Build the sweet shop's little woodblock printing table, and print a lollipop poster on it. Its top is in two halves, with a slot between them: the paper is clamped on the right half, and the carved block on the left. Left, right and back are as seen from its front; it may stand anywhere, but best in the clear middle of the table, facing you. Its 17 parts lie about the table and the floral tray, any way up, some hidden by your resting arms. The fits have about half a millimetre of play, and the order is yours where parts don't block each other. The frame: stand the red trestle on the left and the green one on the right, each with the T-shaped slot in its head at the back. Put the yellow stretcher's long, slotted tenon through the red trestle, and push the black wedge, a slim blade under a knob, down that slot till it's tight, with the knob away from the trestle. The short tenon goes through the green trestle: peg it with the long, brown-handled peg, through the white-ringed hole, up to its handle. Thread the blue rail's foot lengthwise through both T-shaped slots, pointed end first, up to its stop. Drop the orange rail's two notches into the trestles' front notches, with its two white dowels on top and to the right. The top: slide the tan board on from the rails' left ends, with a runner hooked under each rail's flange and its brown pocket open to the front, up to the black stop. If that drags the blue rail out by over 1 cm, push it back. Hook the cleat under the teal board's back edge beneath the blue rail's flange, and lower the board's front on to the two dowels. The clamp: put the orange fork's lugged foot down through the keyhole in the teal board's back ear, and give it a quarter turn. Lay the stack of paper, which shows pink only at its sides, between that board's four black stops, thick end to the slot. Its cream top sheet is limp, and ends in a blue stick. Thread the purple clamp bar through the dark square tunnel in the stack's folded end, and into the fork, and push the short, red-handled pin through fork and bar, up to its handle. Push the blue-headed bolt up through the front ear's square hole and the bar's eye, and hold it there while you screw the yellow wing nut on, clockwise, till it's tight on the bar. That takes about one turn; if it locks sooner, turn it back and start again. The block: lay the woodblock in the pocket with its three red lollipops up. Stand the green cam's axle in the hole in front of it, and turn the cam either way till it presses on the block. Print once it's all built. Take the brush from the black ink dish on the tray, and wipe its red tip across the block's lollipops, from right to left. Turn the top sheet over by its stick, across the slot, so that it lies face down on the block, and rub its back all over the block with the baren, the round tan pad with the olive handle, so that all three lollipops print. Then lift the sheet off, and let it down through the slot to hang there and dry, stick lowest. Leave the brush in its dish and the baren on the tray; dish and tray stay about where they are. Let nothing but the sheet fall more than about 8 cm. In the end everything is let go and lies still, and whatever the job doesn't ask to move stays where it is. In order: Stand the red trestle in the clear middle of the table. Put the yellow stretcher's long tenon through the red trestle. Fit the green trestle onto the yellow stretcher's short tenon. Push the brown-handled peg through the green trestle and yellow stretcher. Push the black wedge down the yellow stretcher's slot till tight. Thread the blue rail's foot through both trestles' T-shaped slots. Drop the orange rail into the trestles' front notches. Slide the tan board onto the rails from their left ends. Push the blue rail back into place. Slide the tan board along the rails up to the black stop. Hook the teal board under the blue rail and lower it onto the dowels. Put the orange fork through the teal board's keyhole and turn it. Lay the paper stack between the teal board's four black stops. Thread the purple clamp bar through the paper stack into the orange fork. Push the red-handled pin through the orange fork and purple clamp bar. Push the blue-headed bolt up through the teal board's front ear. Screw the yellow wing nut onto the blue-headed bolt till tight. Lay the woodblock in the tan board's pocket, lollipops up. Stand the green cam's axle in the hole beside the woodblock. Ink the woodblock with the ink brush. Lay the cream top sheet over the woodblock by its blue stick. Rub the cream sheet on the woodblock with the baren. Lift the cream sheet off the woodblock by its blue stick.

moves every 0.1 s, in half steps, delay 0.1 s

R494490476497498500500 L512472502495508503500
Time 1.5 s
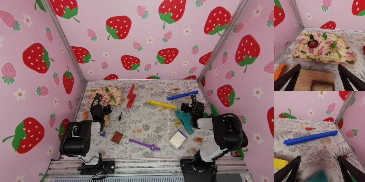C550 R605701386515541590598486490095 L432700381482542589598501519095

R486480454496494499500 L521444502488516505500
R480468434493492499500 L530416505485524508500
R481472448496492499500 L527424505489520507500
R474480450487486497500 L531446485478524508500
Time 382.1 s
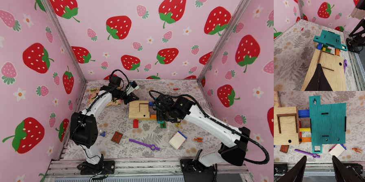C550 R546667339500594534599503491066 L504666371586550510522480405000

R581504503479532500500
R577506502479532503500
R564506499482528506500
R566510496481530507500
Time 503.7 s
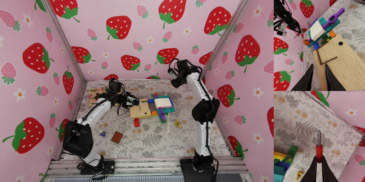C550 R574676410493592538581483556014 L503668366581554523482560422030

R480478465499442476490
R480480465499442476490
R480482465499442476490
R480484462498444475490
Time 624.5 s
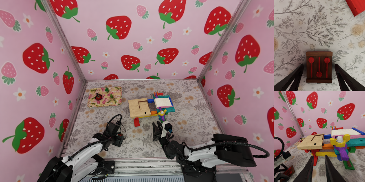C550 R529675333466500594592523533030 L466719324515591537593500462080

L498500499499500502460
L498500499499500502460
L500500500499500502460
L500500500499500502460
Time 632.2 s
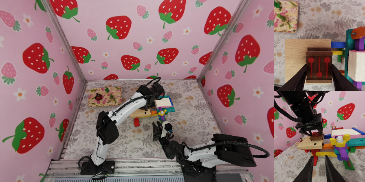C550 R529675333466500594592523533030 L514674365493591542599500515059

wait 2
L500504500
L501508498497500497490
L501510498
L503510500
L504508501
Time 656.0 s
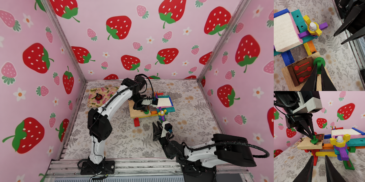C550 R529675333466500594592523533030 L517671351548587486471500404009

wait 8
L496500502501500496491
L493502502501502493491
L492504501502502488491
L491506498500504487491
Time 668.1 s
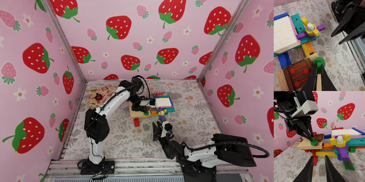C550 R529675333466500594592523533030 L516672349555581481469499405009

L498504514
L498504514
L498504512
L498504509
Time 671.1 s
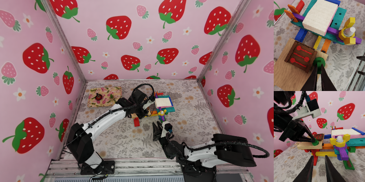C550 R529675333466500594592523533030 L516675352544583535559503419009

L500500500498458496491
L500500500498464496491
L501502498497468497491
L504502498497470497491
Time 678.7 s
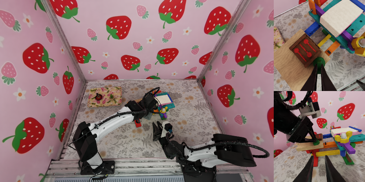C550 R529675333466500594592523533030 L517675352523583550588503453009

L509500505
L506500505
L506500505
hold
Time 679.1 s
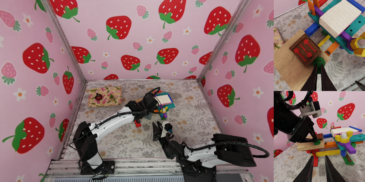C550 R529675333466500594592523533030 L518675352524583550588503453009

hold
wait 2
R519496503491500492500
R539492504483500483500
R555490507477502478500
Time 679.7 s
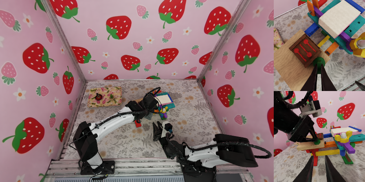C550 R531673332466502594592523533030 L518675352524583550588503453009

R559506508472502468500
R555534509468500457500
R552546510466498453500
R540546505473498461500
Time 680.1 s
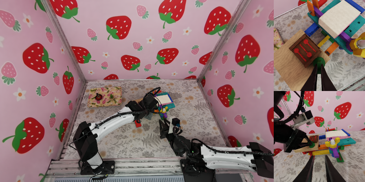C550 R540669334468514594594519529030 L518675352524583550588503453009

R533540504474496465500
R529532503478496471500
R528516508480498478500
R522506505484498484500
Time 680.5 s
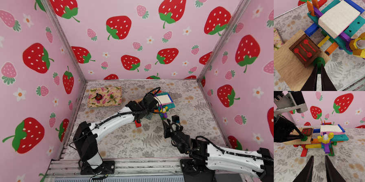C550 R545673335471529591596507529030 L518675352525583551588503453009

R518506507485500487500
R516506509486500486500
R514504512486500486500
R512502513486500486500
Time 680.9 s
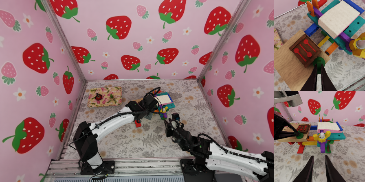C550 R548674337473537589596503528030 L518675352525583551588502453009

R509502508489498491500
R506500502494498492500
hold
R502492501
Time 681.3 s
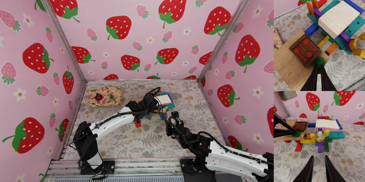C550 R549676338475543587596500528030 L518675352525583551588502453009

R500488503
R500488503
R500488503
R502494501
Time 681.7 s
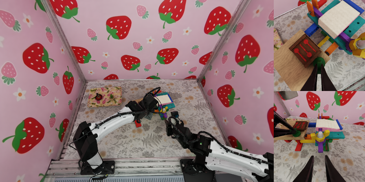C550 R549675338474543587596500529030 L518675352525583551588502453009

hold
hold
hold
R498506514
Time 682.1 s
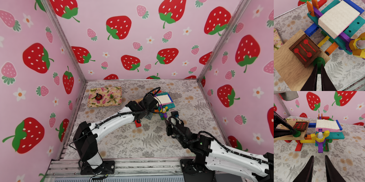C550 R549675338474543587596500529030 L518675352525583551588502453009

R497510526
R494510526
R486508522
R483508517503496505500
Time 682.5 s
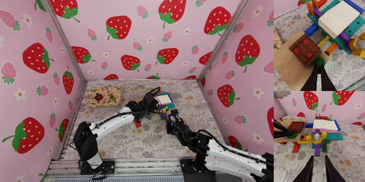C550 R549676342477544587596498526030 L518675352525583551588502453009

R486508517503496505500
R488510514502496504500
R490514512
R490516512
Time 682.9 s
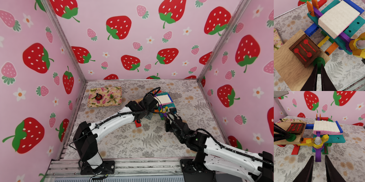C550 R548676344477543587596499527030 L518675352525583551588502453009

R490516512
R492516509
R493514505
R494512500
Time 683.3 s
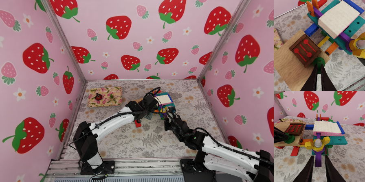C550 R548677346476543587596499527030 L518675352525583551588502453009

R496512499
R497514497
R497514497
R498512499
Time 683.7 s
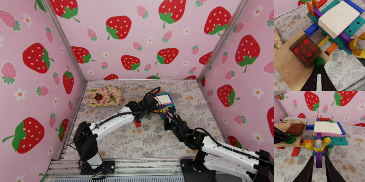C550 R547678346476543587596499528030 L518675352525583551588502453009

R498506499
hold
hold
hold
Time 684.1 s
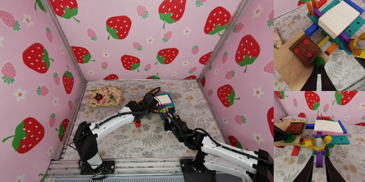C550 R547678346475543587596500528030 L518675352525583551588502453009

R500500500500500500470
R500502500500500500470
R500502500500500500487
R500500500500500500487
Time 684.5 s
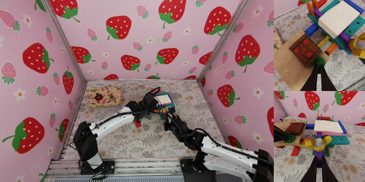C550 R547678346475542587596500528013 L518675352525583551588503453009

R500500500500500500487
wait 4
L501500498
L504500501
L506500502
L507500504
L509498505
L512500505
L512500505
L512498505
L512500505
L512500505
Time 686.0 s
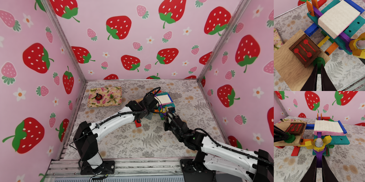C550 R547678346475542587596500528013 L519675352524583550588503453009

L512498505
L512498505
L512498505
L512498505
L512498505
L512498505
L512498505
L512498505
L512500505
L513498506
L518498507
L519498508
L522496508
L518496507
L518496507
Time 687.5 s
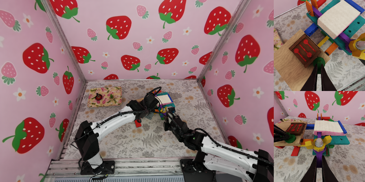C550 R547678346475542587596500528013 L519675353524584550588503453009

L518498507
L518498507
L518496507
L518496507
L518496507
L518496507
L518498507
L518498507
L518496507
L518498507
L518498507
L518496507503494497492
L518496507503490497492
L518498507503488497492
L518498507501484496492
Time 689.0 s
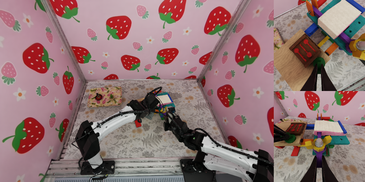C550 R547678346475542587596500528013 L519675353522584550589505454009

L518498507501482493492
L516498509501480493491
L516498509502482491491
L515498507502484491491
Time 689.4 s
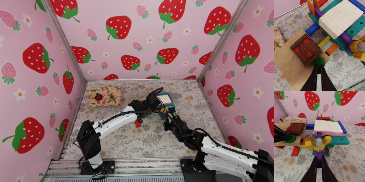C550 R547678346475542587596500528013 L519675353519584551590506456009

L515498507501484490491
L516498509501486490491
L516498509501486490491
L516498509501486490491
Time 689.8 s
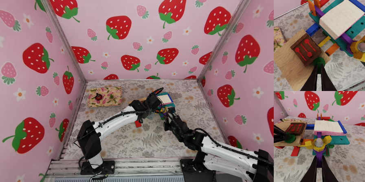C550 R547678346475542587596500528013 L519675353519583552590506457009

L516498509501486490491
L516498509501488490491
L516498509501488490491
L516498509501488490491
L516498509501488490491
L516498509501488490491
L516498509501488490491
R500500500500500500520 L510498506500490494521
R500500500500500500520 L505498504500494497521
R501500498500502500516 L500498503498498499517
L496486499
L494484498
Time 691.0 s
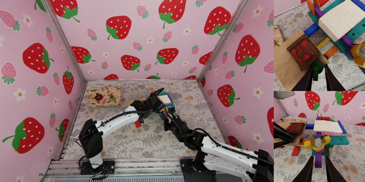C550 R547679346474543587596500528031 L520676353518584551591505459030

R504498501 L494484495
L493486496
L493486496
L494486495
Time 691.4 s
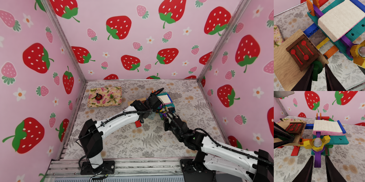C550 R547679346475543587596499528031 L521676353519584551591505459030

L494486495
L494486495
L493486496
L493486496
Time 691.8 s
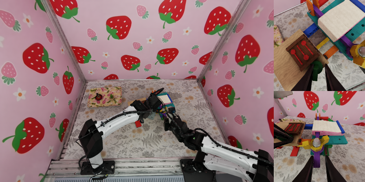C550 R548679346476543587596499527031 L520676353519584551591505459030

L494486498
L497486500
L503486503
L505488504505500497500
